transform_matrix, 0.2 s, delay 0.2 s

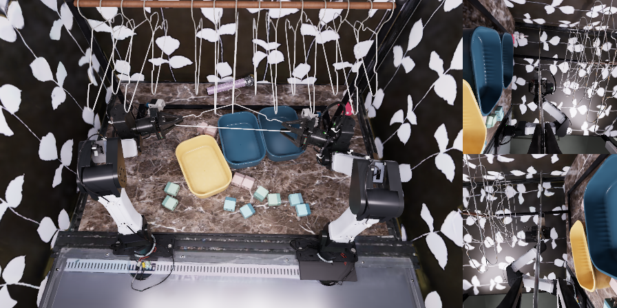R 358 -160 214, 33 94 -3, -9 0 -100, 35. L 387 204 211, 29 -96 -1, 9 2 100, 4. Camera -170 9 961, 49 1 -87, 3 -100 0
right matrix: 0.941 -0.085 0.328 0.358 -0.329 0.002 0.944 -0.160 -0.081 -0.996 -0.026 0.214; gripper: 0.035
left matrix: 0.954 0.088 0.286 0.387 0.285 0.019 -0.958 0.204 -0.090 0.996 -0.007 0.211; gripper: 0.004

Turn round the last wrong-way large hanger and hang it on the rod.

right matrix: 0.941 -0.085 0.328 0.358 -0.329 0.002 0.944 -0.160 -0.080 -0.996 -0.026 0.214; gripper: 0.000
left gripper: 0.000
